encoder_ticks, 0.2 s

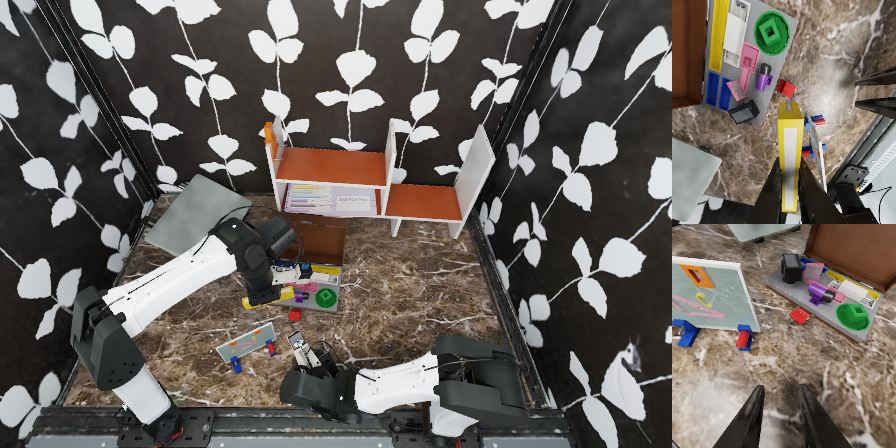R joints 83 86 33 1 40 36, 143 4 55, 69 39 -61, 53 -85 6, 36. L joints -42 98 90 -77 -2 33, 250 85 164, 9 -7 -99, -96 -27 -7, 16. Camera -131 -64 882, 65 -1 -76, 0 -100 2
2998,3027,2423,2055,2499,2453,36,1566,3160,3076,1177,2031,2419,16

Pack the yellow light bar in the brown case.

3051,3143,2441,2244,2617,2479,35,1578,3264,3169,1204,2023,2496,0
